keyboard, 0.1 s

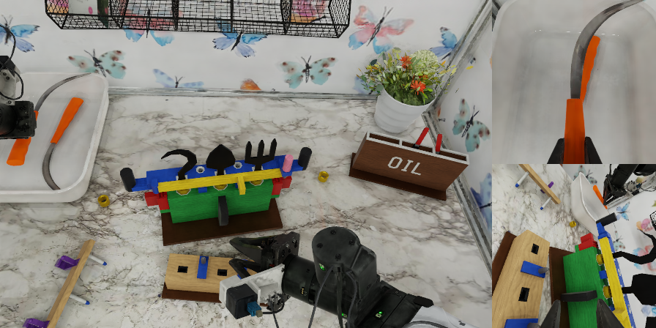R 23 553 235, -80 37 47, 1 -78 63, 34. L -409 581 512, -4 79 61, 100 -1 7, 19. Camera 698, 5 80 60, 100 -6 0

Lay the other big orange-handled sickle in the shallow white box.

R> a13 f2 s4 i1 q2 l1 L> a9 f3 s1 q1 x19
